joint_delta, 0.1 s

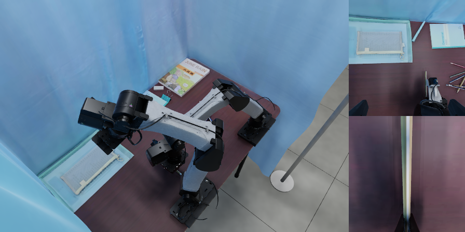R joints 72 130 103 -62 0 73, 135 186 27, 0 1 -100, -2 -100 -1, 6. L joints 35 80 106 -93 23 28, 250 322 336, 51 -12 -85, 0 -99 14, 95. Camera -185 528 1005, 41 -44 -80, -75 -66 -1

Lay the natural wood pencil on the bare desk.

R502506497502500494494
